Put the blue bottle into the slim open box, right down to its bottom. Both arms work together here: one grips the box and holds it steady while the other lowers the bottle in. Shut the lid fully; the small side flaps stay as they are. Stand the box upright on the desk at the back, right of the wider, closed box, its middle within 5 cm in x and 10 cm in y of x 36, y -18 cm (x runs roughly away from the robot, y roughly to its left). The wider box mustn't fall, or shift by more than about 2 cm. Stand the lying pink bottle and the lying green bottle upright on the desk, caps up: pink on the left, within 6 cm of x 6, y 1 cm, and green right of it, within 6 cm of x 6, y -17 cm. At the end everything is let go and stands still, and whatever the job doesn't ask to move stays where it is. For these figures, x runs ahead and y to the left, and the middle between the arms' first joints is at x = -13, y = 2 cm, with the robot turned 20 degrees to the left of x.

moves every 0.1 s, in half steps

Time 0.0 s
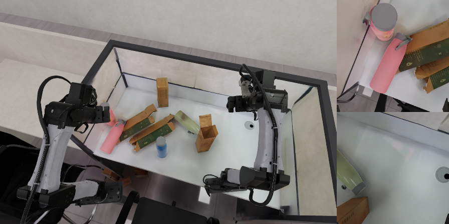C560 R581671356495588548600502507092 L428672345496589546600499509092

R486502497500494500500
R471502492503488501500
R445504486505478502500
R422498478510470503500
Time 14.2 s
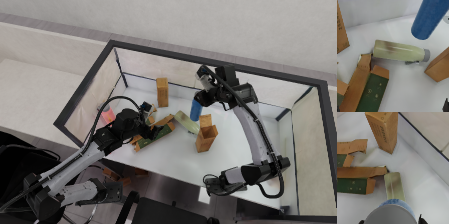C560 R540666367458575551582507557044 L491687345564554554572482433092

R574446535506518504490 L580534474512536493500
R576448532506518504490 L585534470514538492500
R566454525506514504490 L576534469512534493500
R548462517507508501490 L575536467512536493500
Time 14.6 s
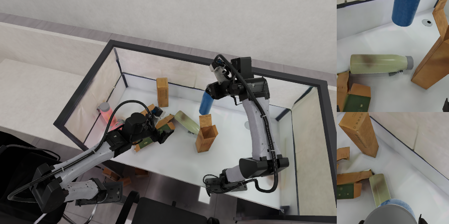C560 R552661372463574557588508547044 L504690343576544547559484421092

R533468512507504501490 L580532468514536492500
R523472510505502502490 L572532469512534493500
R516478507 L574536464513536495500
R509480505 L574534464516536491500
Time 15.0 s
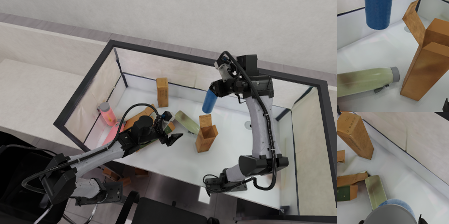C560 R555659373464573558589508544044 L517693341585535539545488412092

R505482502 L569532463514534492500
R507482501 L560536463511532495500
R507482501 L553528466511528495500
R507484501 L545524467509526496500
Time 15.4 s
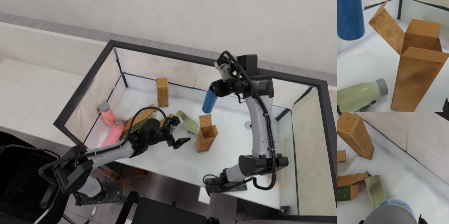C560 R555659373464573558589509544044 L526698339591528529533492406092

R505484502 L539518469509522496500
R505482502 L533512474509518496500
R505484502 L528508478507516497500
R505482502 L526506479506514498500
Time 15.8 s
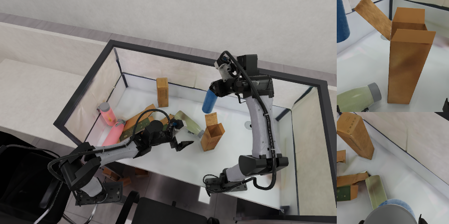C560 R555659373464573558589509545044 L530700337593526524526494404092

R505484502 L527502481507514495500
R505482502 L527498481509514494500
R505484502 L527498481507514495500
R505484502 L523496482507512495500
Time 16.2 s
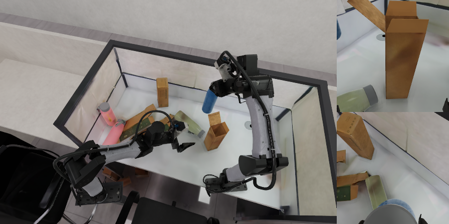C560 R555659373464573558589509545044 L532702335595525521523496403092

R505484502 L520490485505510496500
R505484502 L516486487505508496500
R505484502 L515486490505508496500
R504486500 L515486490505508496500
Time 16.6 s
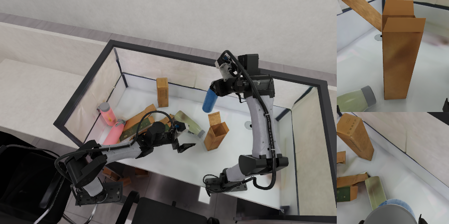C560 R556658373464573559589508545044 L533703335595525520521496402092

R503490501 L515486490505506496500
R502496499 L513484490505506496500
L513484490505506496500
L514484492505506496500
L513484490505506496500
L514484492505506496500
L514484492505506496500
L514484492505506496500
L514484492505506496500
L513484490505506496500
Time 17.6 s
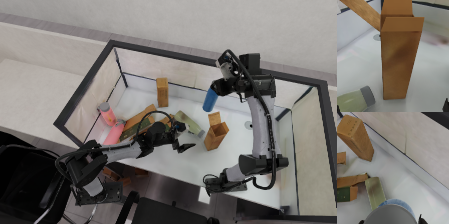C560 R556657373463572559589508545044 L533703335595524519521496402092

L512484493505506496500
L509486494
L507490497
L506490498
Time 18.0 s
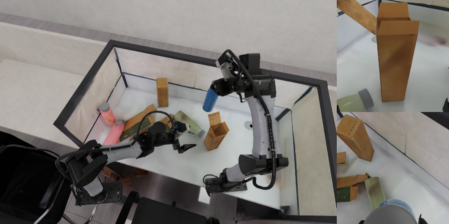C560 R556657373463572559589508545044 L534702334596524518519497402092

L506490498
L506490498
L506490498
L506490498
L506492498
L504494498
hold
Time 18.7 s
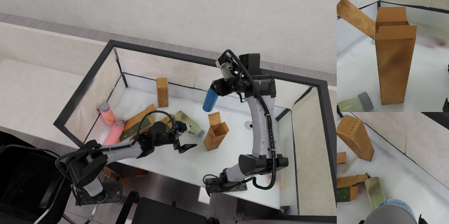C560 R556657373463572559589508545044 L535701334596523517518498402092

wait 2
L513504501500498496500
L525508503501496493500
L547522505501490487500
L563532511501484480500
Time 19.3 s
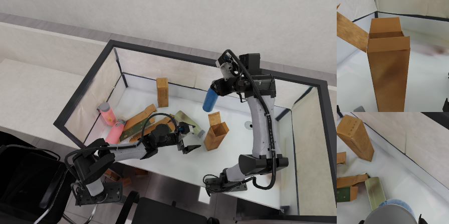C560 R556657373463572559589508545044 L541700332598513517517501401092

L551534514497482486500
L552538522493480488500
L554522528496478484500
L547516526497482486500
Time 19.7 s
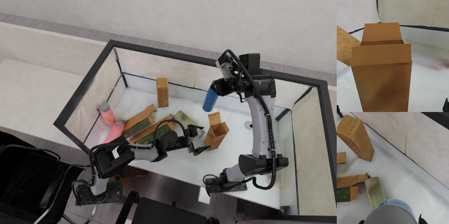C560 R556657373463572559589508545044 L553706333598503522522501402092

L538520525494484496500
L535508529495488498500
L533500528495488498500
L524508521494490500500
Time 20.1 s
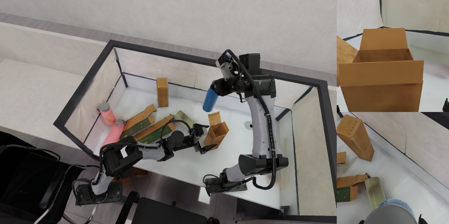C560 R556657373463572559589508545044 L559705336597500525525501403092

L518514517492492501500
L516514517493494503500
L515514516493494503500
L515512516494494502500
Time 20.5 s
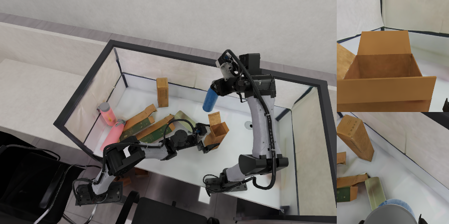C560 R556657373463572559589508545044 L562705337597500525525501403092

L514512514494494502500
L509514511494494502500
L507514512494494502500
L507514512494492502500
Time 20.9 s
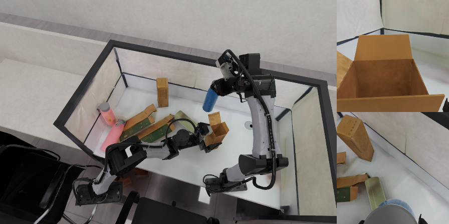C560 R556657373463572559589508545044 L565705338597500525525501403092

L503514512494492502500
L500516511493494503500
L497516510493494503500
L498514512493494503500
L497514510494494502500
L497514510494494502500
L497514510494494502500
L497514510494494502500
L496514510494494502500
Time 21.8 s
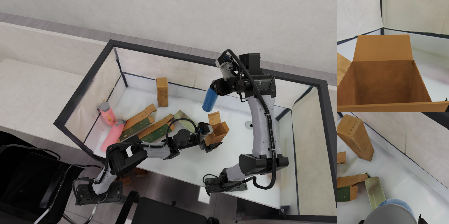C560 R556657373463572559589508545044 L565705338597500525525500403092

L497514510494494502500
L497512510494494502500
L497512508494496502500
L497510508496496502500
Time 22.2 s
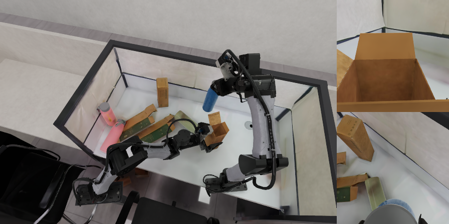C560 R556657373463572559589508545044 L565706338597501526526500403092

L499510507496496502500
L499510507497496503500
L497510508496496502500
L497508508
L497508508
L497508508
L497508508
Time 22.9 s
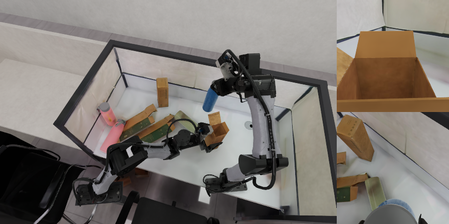C560 R556657373463572559589508545044 L565706338597501526526499403092

L498506505
L498506505
L497504503
L499504503
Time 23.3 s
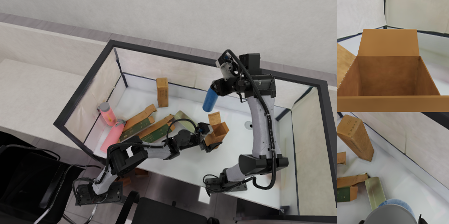C560 R556657373463572559589508545044 L565707338596501527527499404092

L499504503
L499504503499500503493
L499502503499498503493
L499502503498500501487
L499498503500500500487
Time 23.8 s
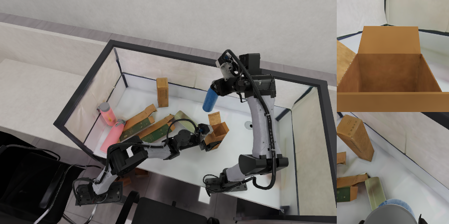C560 R556657373463572559589508545044 L565707339596502527527498404077

L498498501500500500487
L498498501500500500487
L498500501500500500487
L498500501500500500487
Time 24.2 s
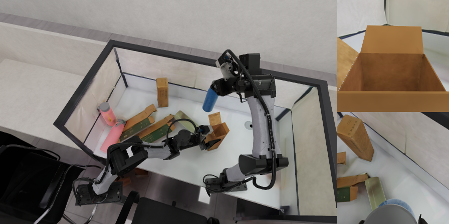C560 R556657373463572559589508545044 L565707339596502527527498404061

L498498501500500500487
L498498501500500500493
L498498501500500500493
L498490501500500500493
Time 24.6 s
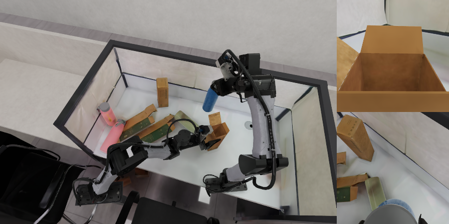C560 R556657373463572559589508545044 L565707339596502527527498404061

L498482501
L497460499
L496438500
L477418486498510496490
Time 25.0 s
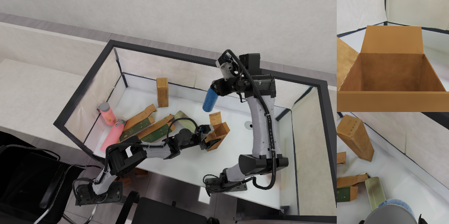C560 R556657373463572559589508545044 L565707339596506527527497404061

L462398475501518491490
L437400467501528487490
L418422462500536489490
L414452470498534494490
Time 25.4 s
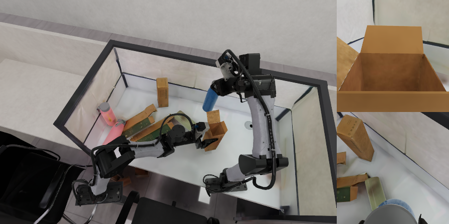C560 R556657373463572559589508545044 L558695335599502516516496401061

L410476474498536496490
L407486473500540496490
L403490474502542495490
L401496480503540497490
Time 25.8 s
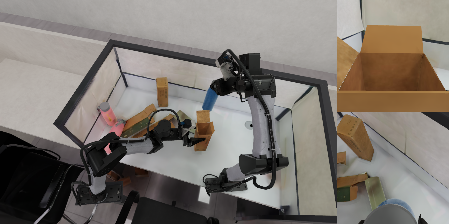C560 R556657373463572559589508545044 L545696334600500502502494400061

L400500478504540498490
L400502478504540498490
L399502480504538498490
L397502481504538498490
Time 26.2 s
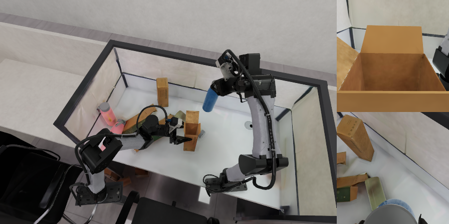C560 R556657373463572559589508545044 L531699336599500487487494401061

L396502482504536500490
L424496477504530500490
L425500474506528498490
L419508475507530497490
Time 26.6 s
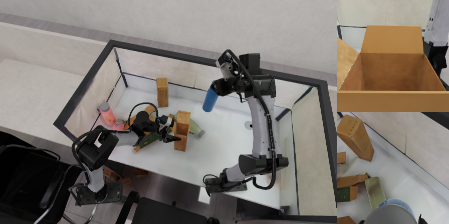C560 R556657373463572559589508545044 L520700336597499475475496403061

R491490493501498502490 L430520481504524500490
R483478485502494504490 L449532482499518503490
R469458472506486509490 L471536477499514503490
R456444462507480512490 L480542482495508504490
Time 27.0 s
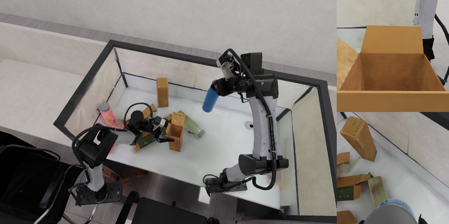C560 R555653371461571559588509547044 L514702335595498468468499405061

R449446460508478514490 L482536488495504504490
R441444457509474516490 L484526492
R440444453509472516490 L484522493
R438440448509470516490 L484520493
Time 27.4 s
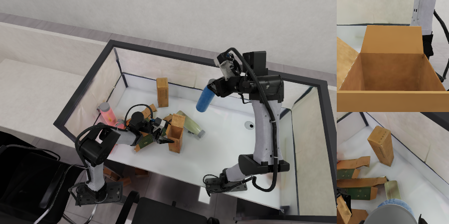C560 R548644364450565557582513556044 L514705335594499467467498406061

R435442446509468516490 L484518493
R433446445507466517490 L484516493
R437452450507468517490 L484514493
R434460445504464516490 L484514492
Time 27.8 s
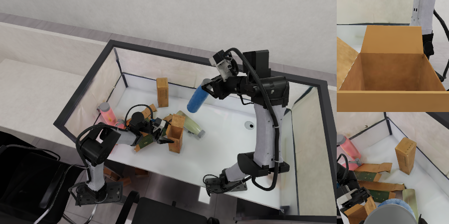C560 R539635356437558551571516568044 L514705335594499467467498406061

R431466437504460516490 L484512492
R440476447503466514490 L484512493
R442490442500462511490 L484512493
R439500430499458509490 L484512493
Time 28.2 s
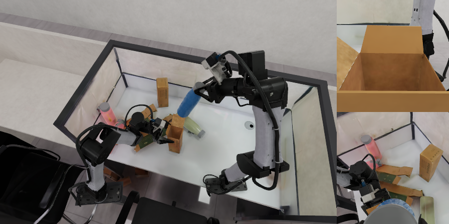C560 R531632349426554540558520579044 L514705335594499467467498406061

R452502440500466506490 L484512493
R455520438498464505490 L484512493
R459530441497464503490 L484512493
R464530450496466502490 L487508494
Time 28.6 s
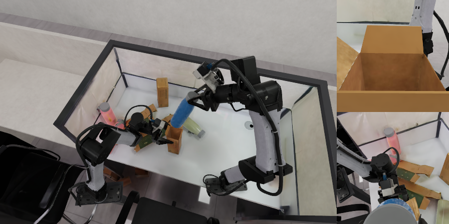C560 R524635341420554526544523587044 L513707334594499467467497406061

R470532464499470503490 L492504497
R479536474501474502490 L495502498
R482534477501478502490 L495500498
R487526484501482502490 L495502498
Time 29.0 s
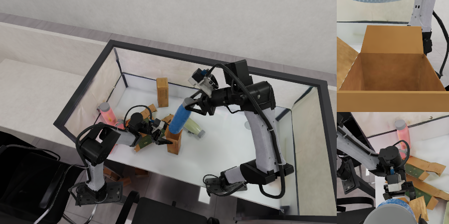C560 R522641339418555518536524590044 L512707334594499466466497406061

R489520489502486504490 L497500499
R493516494502490504490 L497500499
R496516495502492504490
R498514496502494504490
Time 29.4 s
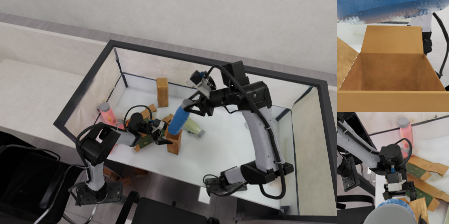C560 R521644339418555515532523592044 L512707334594499466466497406061

R498514496502494504490
R500514500
R499512498
R500508494
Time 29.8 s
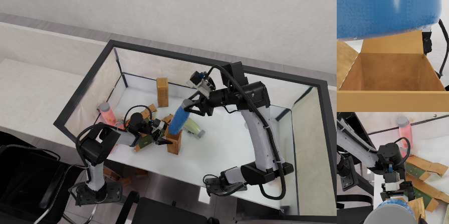C560 R522646340417554515532523592044 L512707334594499466466497406061

R499504492
R498502490
R498502490
R498502490
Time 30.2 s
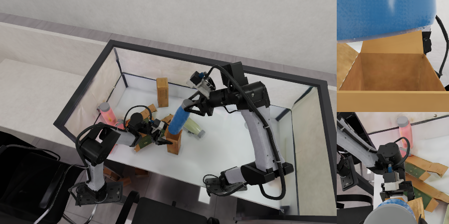C560 R522646340417554515531523592044 L512707334594499466466497406061

R498502490
R498502490
R498502490
R498502490
R497500493
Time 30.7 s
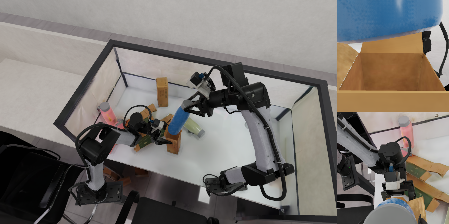C560 R522646340417554514530523592044 L512707334594499466466497406061

R498500496
hold
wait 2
R496504502497498497490
R493504503
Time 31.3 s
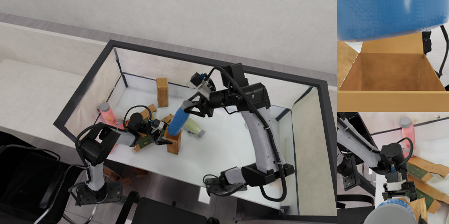C560 R521646339416553513530523593044 L512707334594499466466497406061

R487506505495498493490
R483508507494498491490
R483506507494498491490
R489508505497500493490
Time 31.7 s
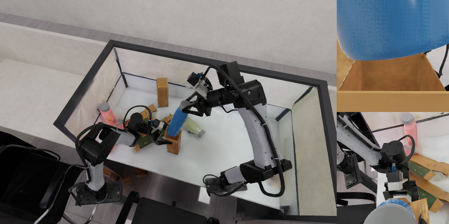C560 R520647340417555510528525592044 L512707334594499466466497406061

R493512503498502494490
R494512500
R496518500
R497520497
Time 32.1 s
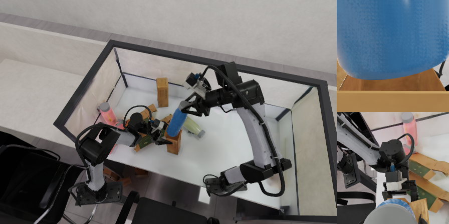C560 R519649341418556510529525592044 L512707334594499466466497406061

R497514497
R497514497
R497516497
R498518494
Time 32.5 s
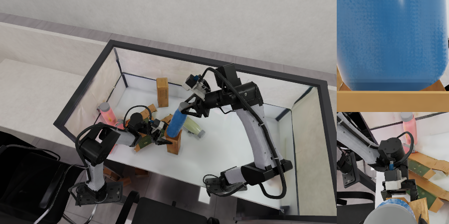C560 R519651341418556510529525592044 L512707334594499466466497406061

R498518494
R501512497501502493490
R504508500504502488490
R507506501505502485490
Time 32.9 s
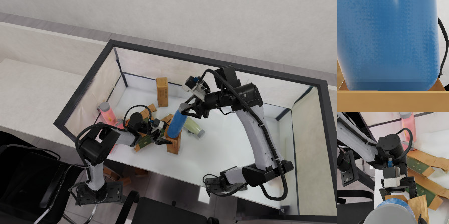C560 R519653340419557511530525592044 L512707334594499466466497406061

R508502503508500482490
R500500504510500483490
R493504505510502481490
R493508505508504482490
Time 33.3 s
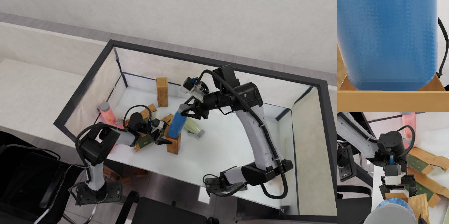C560 R518652339421560511528520594044 L512707334594499467467497406061

R493508505506504483490
R493508505506506483490
R491508506506508483490
R491508506504508483490
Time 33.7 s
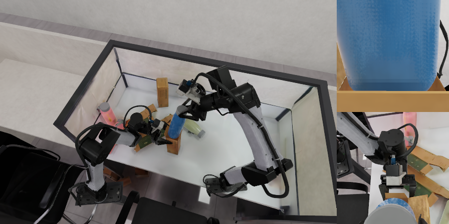C560 R516652337424564512528516595044 L512707334594499467467497406061

R492508507503508481490
R492506507504508483490
R491506506504508483490
R491504504506508483490
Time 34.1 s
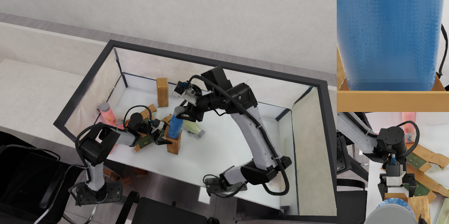C560 R514652337427567513528513595044 L512707334594499467467497406061

R491504506504510483490
R491506506505510485490
R491506504505508485490
R493506505505508485490
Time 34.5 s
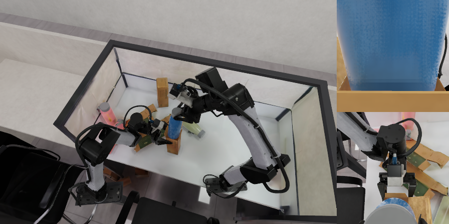C560 R512653336431571514529509595044 L512707334594499467467497406061

R494508507506508487490
R494512507504508488490
R496512506504508490490
R494516507504508490490
